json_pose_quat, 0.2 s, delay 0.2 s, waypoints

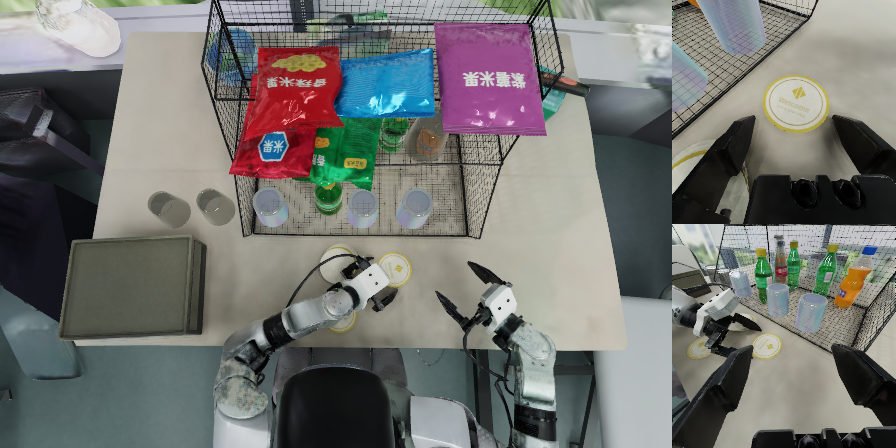R 214 -230 116, 74 59 -34, 62 -78 -1, 81. L 241 -102 12, 44 -67 -59, -83 -55 1, 81. Camera 136 -3 843, 26 0 -96, -3 -100 -1
{"right": {"position": [0.214, -0.230, 0.116], "rotation": [0.192, -0.775, -0.266, -0.541], "gripper": 0.081}, "left": {"position": [0.241, -0.102, 0.012], "rotation": [0.216, 0.787, -0.421, 0.396], "gripper": 0.081}}

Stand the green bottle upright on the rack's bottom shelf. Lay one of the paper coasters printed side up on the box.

{"right": {"position": [0.215, -0.230, 0.116], "rotation": [0.192, -0.774, -0.265, -0.541], "gripper": 0.082}, "left": {"position": [0.245, -0.107, 0.004], "rotation": [0.213, 0.787, -0.421, 0.398], "gripper": 0.082}}
